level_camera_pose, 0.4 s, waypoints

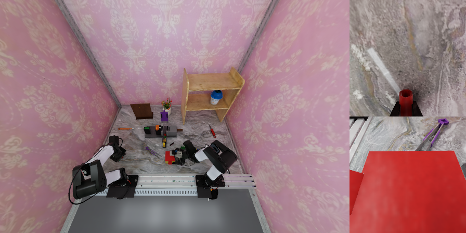R -7 879 268, -83 56 -2, -1 2 100, 76. L -432 884 279, -15 99 8, 47 0 88, 13. Camera 898, 0 79 62, 100 0 0
R498720317417556498499502600076 L392721320485599508547500588013

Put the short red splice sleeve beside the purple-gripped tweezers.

R499713317417556498499502600065 L393713319486599508548500588008
